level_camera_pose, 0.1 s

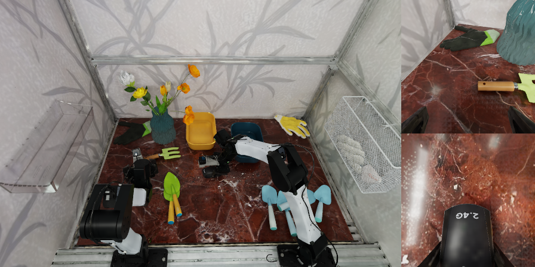R 72 882 529, -43 90 -5, -16 -2 99, 51. L -267 806 519, -35 43 83, 93 4 37, 92. Camera 900, 1 75 66, 100 -1 0
R518720382457590495484498599051 L433702380465543583593504537092

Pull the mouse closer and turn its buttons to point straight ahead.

R519720375464589473444502583010 L433701380
